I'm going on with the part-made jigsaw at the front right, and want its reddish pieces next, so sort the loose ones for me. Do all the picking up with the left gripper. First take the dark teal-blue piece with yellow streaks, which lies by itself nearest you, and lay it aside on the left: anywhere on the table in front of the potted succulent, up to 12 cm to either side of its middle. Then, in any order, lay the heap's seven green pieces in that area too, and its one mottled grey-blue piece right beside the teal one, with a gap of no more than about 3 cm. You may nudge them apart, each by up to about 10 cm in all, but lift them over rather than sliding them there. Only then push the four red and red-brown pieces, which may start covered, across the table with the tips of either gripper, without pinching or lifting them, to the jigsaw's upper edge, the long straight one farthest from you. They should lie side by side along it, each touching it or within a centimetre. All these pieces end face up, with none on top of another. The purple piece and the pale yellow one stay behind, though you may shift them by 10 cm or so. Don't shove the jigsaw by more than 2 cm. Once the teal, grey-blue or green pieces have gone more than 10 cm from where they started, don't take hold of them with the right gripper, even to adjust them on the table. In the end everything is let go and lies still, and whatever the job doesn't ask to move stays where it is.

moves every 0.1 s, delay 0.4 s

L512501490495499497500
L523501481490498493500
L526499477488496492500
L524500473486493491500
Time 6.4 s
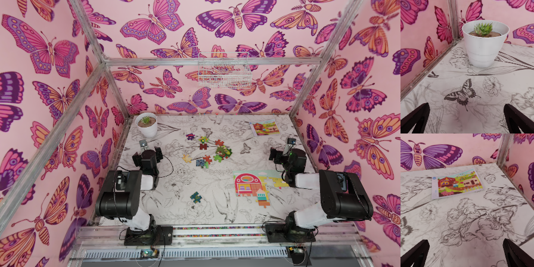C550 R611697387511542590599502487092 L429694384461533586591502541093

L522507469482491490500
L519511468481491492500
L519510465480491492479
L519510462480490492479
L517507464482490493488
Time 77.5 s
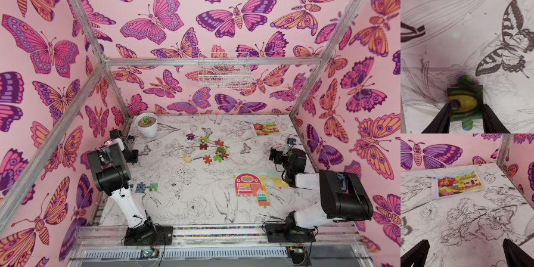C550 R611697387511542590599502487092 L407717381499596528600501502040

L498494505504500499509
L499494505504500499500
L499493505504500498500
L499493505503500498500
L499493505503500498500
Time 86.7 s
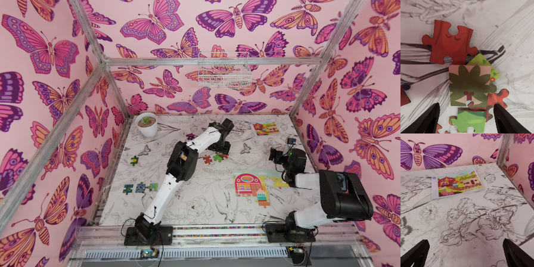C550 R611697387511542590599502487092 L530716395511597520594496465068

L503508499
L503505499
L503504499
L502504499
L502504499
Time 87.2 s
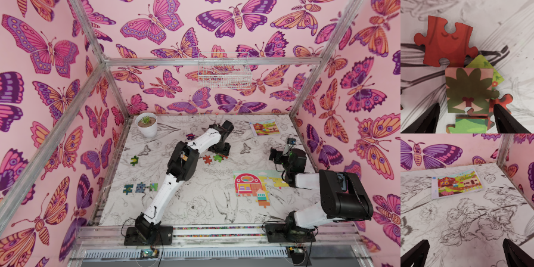C550 R611697387511542590599502487092 L531719395511597520594496465068

L502504498
L502504498
L502504498
L502504498
L501504498
L501504498
L501504498
L501504498
L502504498
L501504498499500500495
L501505498499500500495
L501504498499500500494
L501504497499500500494
L501504498499500500494
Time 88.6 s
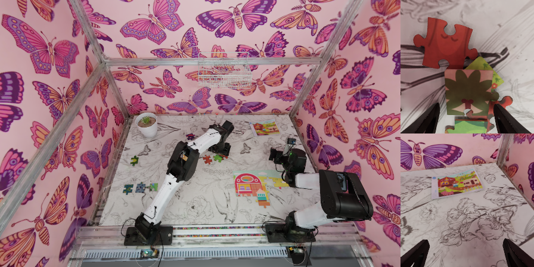C550 R611697387511542590599502487092 L531719395512597521594496465067

L501504497499500500494
L501504497499500500494
L501504497499500500494
L501504496498500500494
L501504496498500500494
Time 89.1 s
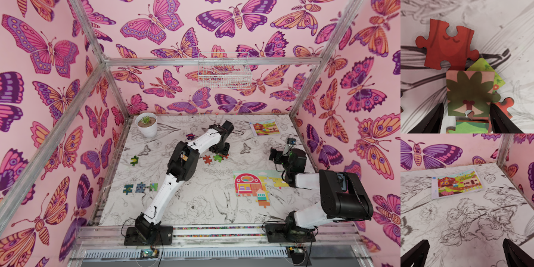C550 R611697387511542590599502487092 L531719395511597522594497466057

L501504495498500500494
L501504496498500500494
L501504495498500500495
L501504495498500500495
L501504495498500500507
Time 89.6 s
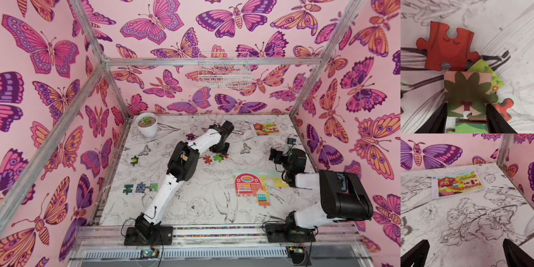C550 R611697387511542590599502487092 L531719396511597522594497466049

L503484498501500497500
L505464501505500495500
L492448500504499495500
L479434498504498496500
L466436498504497496500
L456447499504496497500
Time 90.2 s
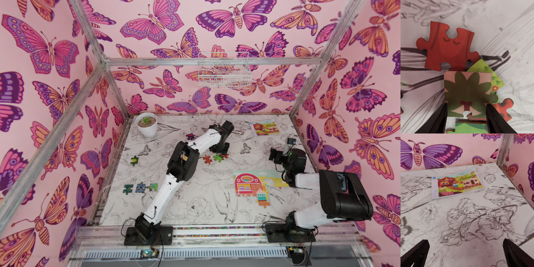C550 R611697387511542590599502487092 L531719396511597522594497466049

L449465500503495499500
L462476503503496499500
L466479503504498498500
L466476503505498498500
L459472502505498498500
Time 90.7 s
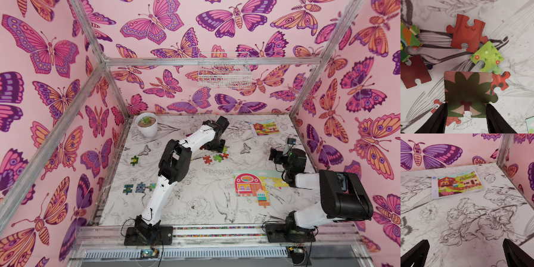C550 R611697387511542590599502487092 L522708392513597521595494469049

L467468507507498497500
L467470507507498497500
L465473504506498498500
L459476501505498499500
L466476503505498499500
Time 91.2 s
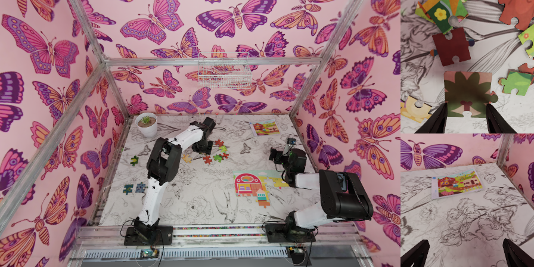C550 R611697387511542590599502487092 L505709389509598518597496476049

L465475504505498498500
L464476503505499498500
L457477500505498499500
L465477502505499499500
L466477502505499500500
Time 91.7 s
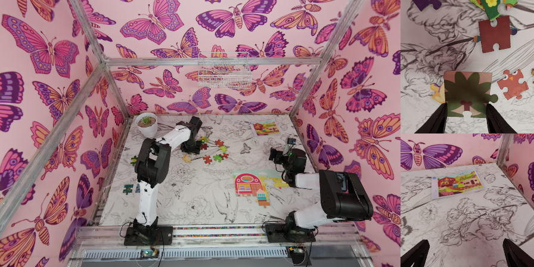C550 R611697387511542590599502487092 L491707388507598518598496481049

L464478501505499500500
L456480498504498500500
L463479500505499500500
L464479501505499500500
L464480500505500500500
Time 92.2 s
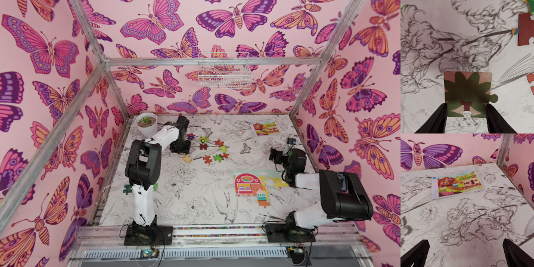C550 R611697387511542590599502487092 L478707387506598517599496486049

L458480498504499501500
L464480499504499501500
L464480499504500501500
L463481496503500501500
L456482493503499501500
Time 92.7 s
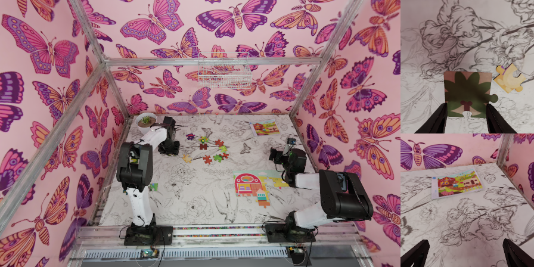C550 R611697387511542590599502487092 L463706385505599516600497491049

L463482494503499501500
L465484494503500501500
L464486495503500501500
L458488494502499501500
L467487495
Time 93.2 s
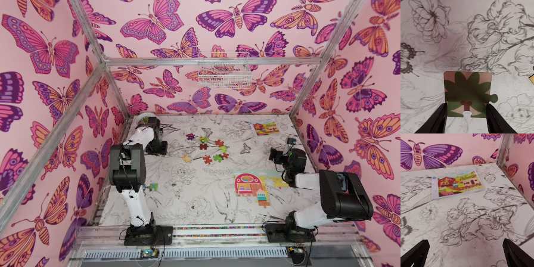C550 R611697387511542590599502487092 L445706384503599516600498497049

L472497496502500502500
L477504497
L477509496501501501500
L480505499
L486507502
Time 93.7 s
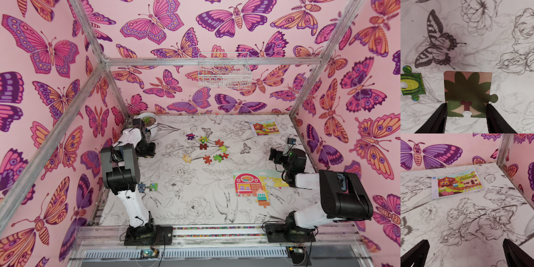C550 R611697387511542590599502487092 L431706382501599516600498502049

L491508503
L491509503
L490508502
L491504503502500501500
L493502503
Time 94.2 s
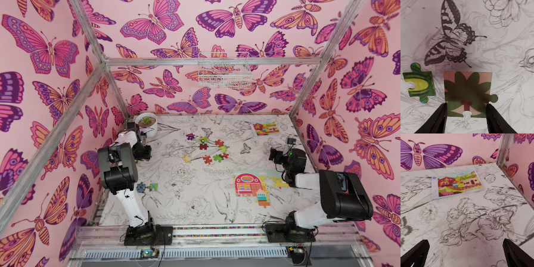C550 R611697387511542590599502487092 L425711380501599515600499503049

L494502504
L494504502
L494504502
L494501501502500501514
L494497502502500501514
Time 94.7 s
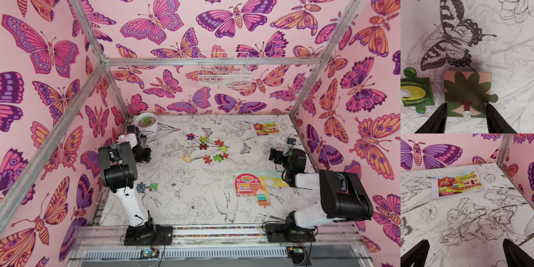C550 R611697387511542590599502487092 L424716380501599515600499503049

L494495502502500501509
L494494502
L494494502
L494494502
L494494501
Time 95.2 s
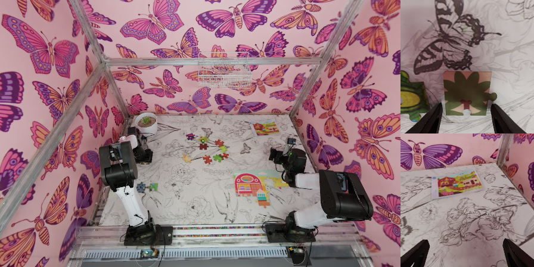C550 R611697387511542590599502487092 L424719379501599515600499503062

L494494501
L494494501
L494494501
L494494501
L495494501
L497494502
L499494502
L499494502
L499494503
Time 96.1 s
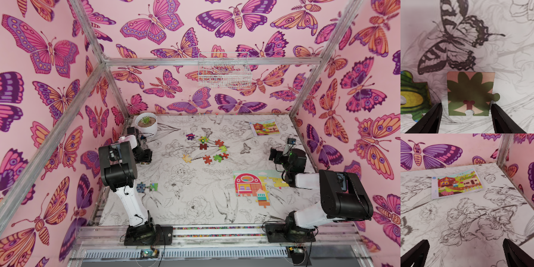C550 R611697387511542590599502487092 L423719379500599515600499503062

L499494503
L499494503
L499494503
L499494503
L499494503
L499494503
L498474508508500502500
L496453513514500504500
L511451512512502504500
L526460508507504503500
L533478503501504501500
L542492499497505500500
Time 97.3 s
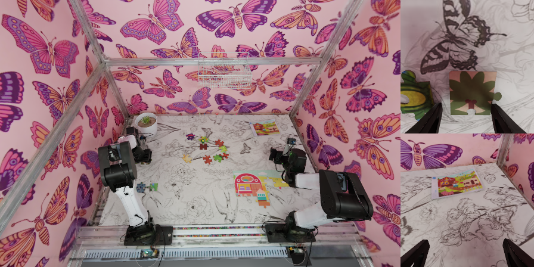C550 R611697387511542590599502487092 L422717380500599517600500503062

L542494497497503500500
L544493499498502500500
L532493500
L532492501499500501500
L534492501499501501500
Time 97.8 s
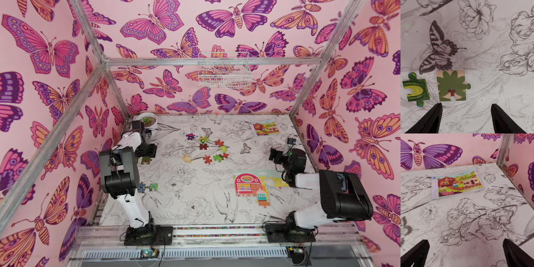C550 R611697387511542590599502487092 L431706383499597524600502496062

L540492502499502501500
L533495500
L533498499497500501500
L534500499496500501500
L540501499496501502500
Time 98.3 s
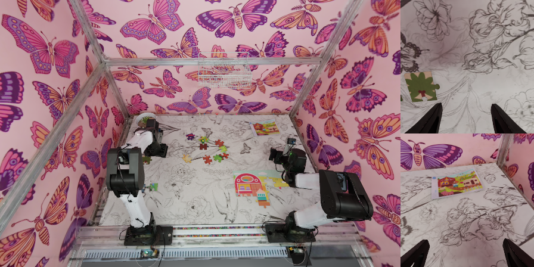C550 R611697387511542590599502487092 L447706382501598521599502489062

L533504498496501501500
L532504496496501501500
L533504497495501502500
L541503498495501502500
L534503498496501502500
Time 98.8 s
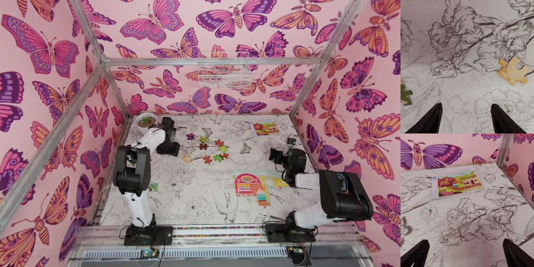C550 R611697387511542590599502487092 L463704383502598520598502482062

L533504496496501501500
L532504495495501502500
L539504497495501502500
L533505496496501502500
L533505493495502502500
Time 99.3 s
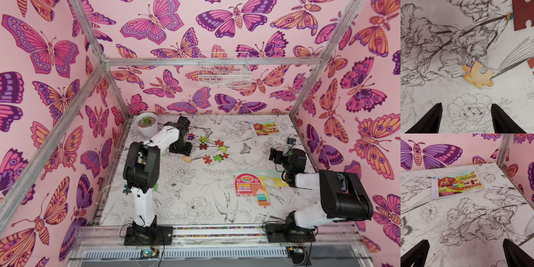C550 R611697387511542590599502487092 L478704383503599516597501476062

L533505493495501503500
L539504496495502502500
L531505494495501502500
L532506492495502503500
L533506492494502503500
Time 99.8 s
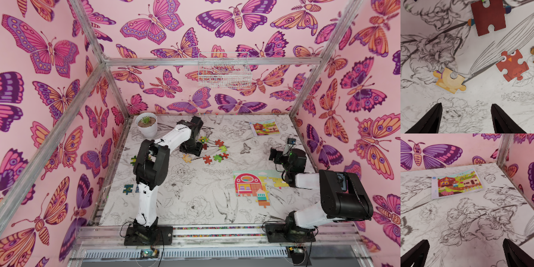C550 R611697387511542590599502487092 L492704383503599513596501471062

L540506494494502502500
L530506492494502502500
L531508488493502503500
L531509488493502503500
L533510491494502503500
